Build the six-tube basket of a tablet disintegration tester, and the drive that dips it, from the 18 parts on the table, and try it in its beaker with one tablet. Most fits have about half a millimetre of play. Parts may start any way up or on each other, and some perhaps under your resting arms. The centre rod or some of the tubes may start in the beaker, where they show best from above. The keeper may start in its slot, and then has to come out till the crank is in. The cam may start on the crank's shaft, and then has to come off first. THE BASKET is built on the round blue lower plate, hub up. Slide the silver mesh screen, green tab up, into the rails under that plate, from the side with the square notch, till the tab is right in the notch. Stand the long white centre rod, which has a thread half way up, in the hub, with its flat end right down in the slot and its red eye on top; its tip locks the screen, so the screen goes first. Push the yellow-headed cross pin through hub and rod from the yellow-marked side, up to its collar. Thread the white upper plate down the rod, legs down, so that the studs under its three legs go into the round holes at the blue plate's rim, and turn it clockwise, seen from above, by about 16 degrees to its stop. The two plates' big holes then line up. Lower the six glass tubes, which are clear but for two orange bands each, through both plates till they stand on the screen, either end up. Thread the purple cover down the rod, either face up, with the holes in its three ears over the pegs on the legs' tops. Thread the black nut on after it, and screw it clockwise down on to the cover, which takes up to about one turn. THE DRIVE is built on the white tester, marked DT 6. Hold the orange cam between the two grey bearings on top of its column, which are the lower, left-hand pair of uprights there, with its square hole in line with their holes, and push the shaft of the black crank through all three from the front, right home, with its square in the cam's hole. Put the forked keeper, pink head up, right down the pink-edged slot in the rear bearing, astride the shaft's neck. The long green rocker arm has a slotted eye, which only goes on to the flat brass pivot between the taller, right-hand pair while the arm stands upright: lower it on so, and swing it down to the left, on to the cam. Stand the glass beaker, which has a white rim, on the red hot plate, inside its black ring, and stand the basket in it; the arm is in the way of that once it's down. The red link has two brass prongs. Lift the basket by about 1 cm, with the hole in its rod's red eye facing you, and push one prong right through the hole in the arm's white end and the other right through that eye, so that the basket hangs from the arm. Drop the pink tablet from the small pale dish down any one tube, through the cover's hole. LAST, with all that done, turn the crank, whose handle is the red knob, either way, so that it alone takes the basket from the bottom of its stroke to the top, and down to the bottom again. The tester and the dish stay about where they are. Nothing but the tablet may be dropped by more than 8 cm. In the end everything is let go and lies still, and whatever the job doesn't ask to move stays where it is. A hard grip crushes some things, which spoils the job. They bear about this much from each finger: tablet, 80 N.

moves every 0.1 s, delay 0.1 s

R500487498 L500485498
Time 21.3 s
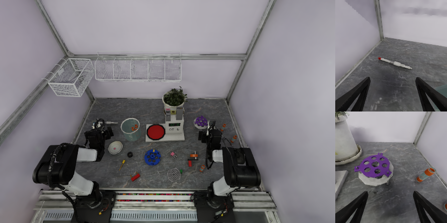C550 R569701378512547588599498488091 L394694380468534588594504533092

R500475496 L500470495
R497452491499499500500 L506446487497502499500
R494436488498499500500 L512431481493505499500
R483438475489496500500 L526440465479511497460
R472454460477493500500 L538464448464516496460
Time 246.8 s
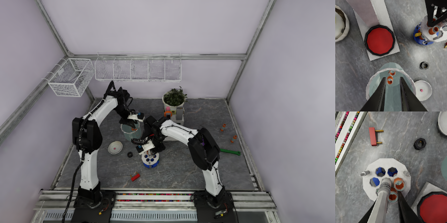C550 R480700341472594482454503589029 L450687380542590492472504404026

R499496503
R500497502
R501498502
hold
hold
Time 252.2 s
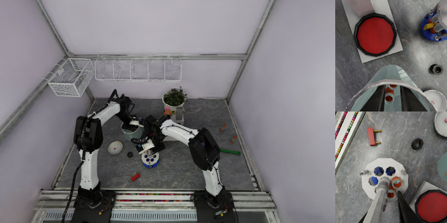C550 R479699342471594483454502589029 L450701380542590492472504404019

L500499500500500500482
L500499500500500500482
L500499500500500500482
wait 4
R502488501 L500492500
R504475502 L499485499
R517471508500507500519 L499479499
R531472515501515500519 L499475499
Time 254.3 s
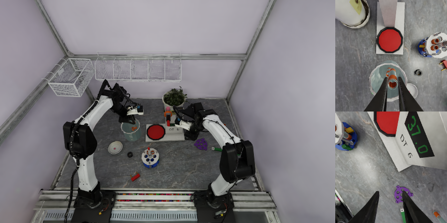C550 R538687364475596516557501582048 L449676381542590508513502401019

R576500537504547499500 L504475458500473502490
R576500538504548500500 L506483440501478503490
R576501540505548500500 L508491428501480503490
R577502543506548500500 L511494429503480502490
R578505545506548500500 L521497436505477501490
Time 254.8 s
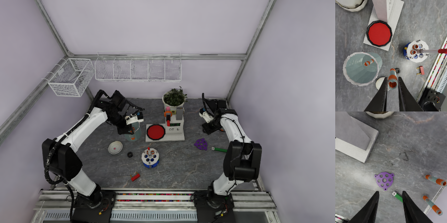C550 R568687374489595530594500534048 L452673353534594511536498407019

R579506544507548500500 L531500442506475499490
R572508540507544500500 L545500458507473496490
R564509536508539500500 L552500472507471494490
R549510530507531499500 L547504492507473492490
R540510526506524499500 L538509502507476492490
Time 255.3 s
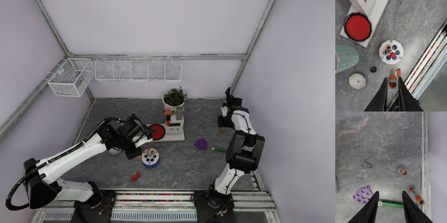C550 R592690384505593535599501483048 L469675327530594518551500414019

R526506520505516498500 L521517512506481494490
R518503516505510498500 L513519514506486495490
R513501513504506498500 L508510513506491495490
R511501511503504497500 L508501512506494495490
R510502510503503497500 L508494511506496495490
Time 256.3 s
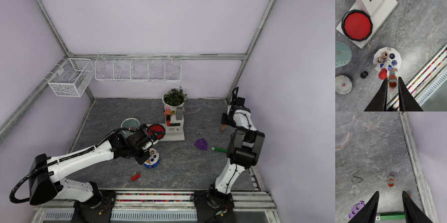C550 R599692389511592539595501470048 L474683330530592526565501424019

L501496502
L500497500
L500498500
L499498499
hold
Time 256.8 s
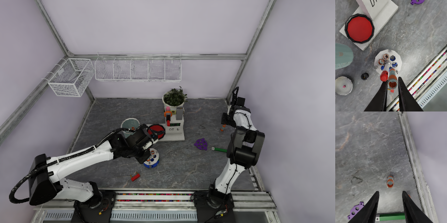C550 R599692389511592539595501470048 L474682331531591528566501425019

hold
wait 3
L498503501
L496504503
L495506504
L496505505
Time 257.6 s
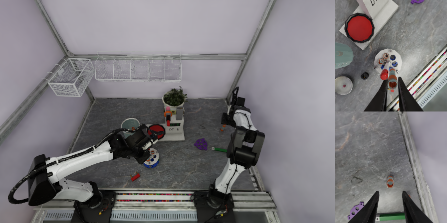C550 R599692389511592539595501470048 L474683331530591528566501425019

L498502505
L500499504
L502498503
L501498503
L501498503
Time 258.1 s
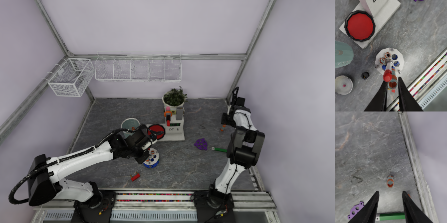C550 R599692389511592538595501470048 L473684331530591528566502425019

L501499502
hold
hold
hold
hold
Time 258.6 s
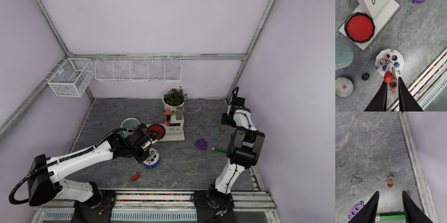C550 R599692389511592538595501470048 L473684332531591528565501424019

hold
L501500502
L502501504
L502501504
L502501503
L502501502
L502502501
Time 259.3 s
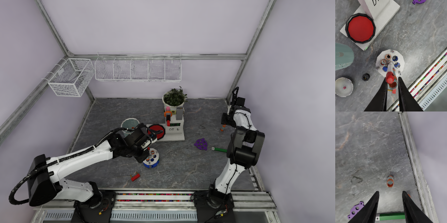C550 R599692389511592538595501470048 L473684332531591528566501424019

L502502501
L502502501
L502502501
L502502501
hold
L501499501
L501498501
L501497501
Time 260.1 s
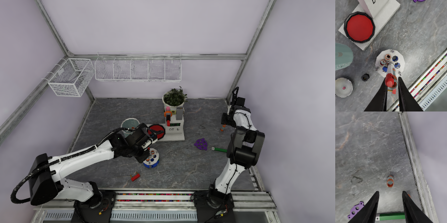C550 R599692389511592538595501470048 L473685333530591528566501424019

L501497501
L501498501
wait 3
L499503499
L498505498
L498506497
L497509497
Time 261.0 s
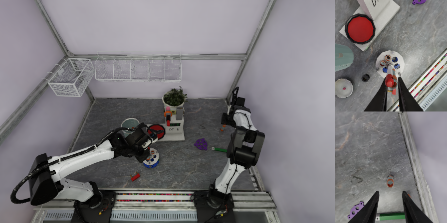C550 R599692389511592538595501470048 L474684333532591528566501424019

L496513496
L496514496
L497514497
L500500500500500500490
L500500500
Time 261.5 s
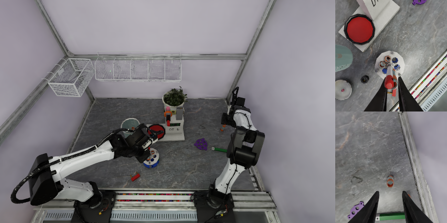C550 R599692389511592538595501470048 L474685333532590529566501424019

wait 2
L499498499
L498496498
L497495497501500501490
L496495495501500502490
L496497495502500503490
L495498495502500503490
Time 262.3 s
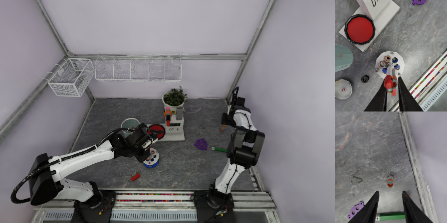C550 R599692389511592538595501470048 L474685333531590529565501424019

L496499496
L495499497
L495499497
L495499497
L495499496
L495499496
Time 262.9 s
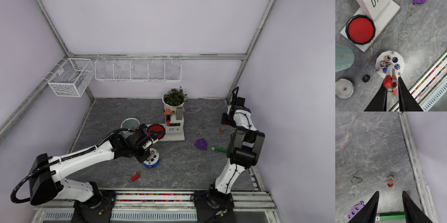C550 R599692389511592538595501470048 L474685333530591530565503424019

L496499497
L496500497
L497501498
L498502498
L499503499
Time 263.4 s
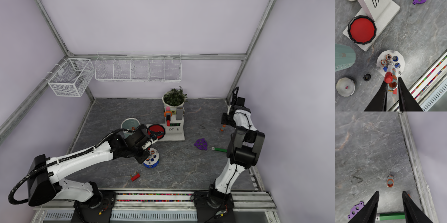C550 R599692389511592538595501470048 L473684332530590531565504424019

L499502499
L499502499
L499502499
hold
hold
hold
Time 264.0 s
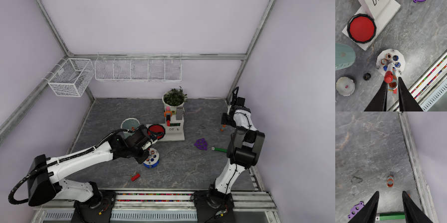C550 R599692389511592538595501470048 L473684332529591530565504424019

hold
L501501499
L501503497
L501503497
hold
L502498502
L502499502
L502499502
L502499502
L502499502
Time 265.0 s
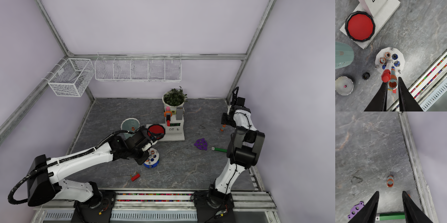C550 R599692389511592538595501470048 L473685331529591530565504424019

L502499501
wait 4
L500500502
L501500503
L501500503
L502500504499500500490
L502500504
L503501503
L503501504
L504501504
L504503504
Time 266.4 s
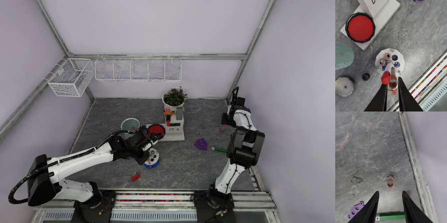C550 R599692389511592538595501470048 L473685331529591530565504424019

L503504504
L503506503
L502509502
L501511502
L501514502
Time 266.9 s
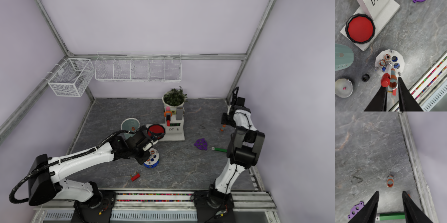C550 R599692389511592538595501470048 L474685332530590531565504424019

L500500500500500500490
L500500500
L500498500
L500498501
L500501501
L500504502
L500506502
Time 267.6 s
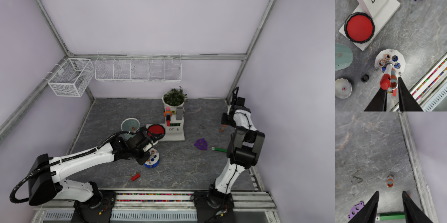C550 R599692389511592538595501470048 L474687332530590531565504424019

L499508501
L500509501
L500509501
L500510501499499500490
L500511502
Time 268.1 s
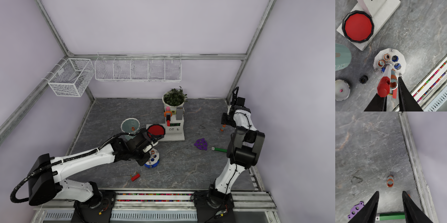C550 R599692389511592538595501470048 L474690332530590531565504424019

L500511501
L500512501
L500514502
L500514502
L500514502498499500490
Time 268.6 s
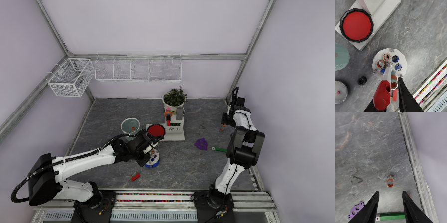C550 R599692389511592538595501470048 L474692332530590531566504425019

L500514502
L500513502
L500514502
L500514502
L500514502
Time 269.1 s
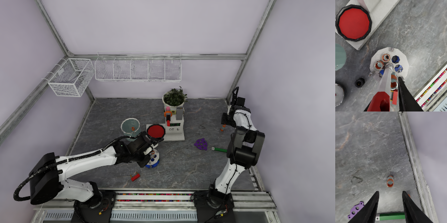C550 R599692389511592538595501470048 L474696332531590531566504425019

L500511502
L500508502
L500506502
L500505501
L500504501
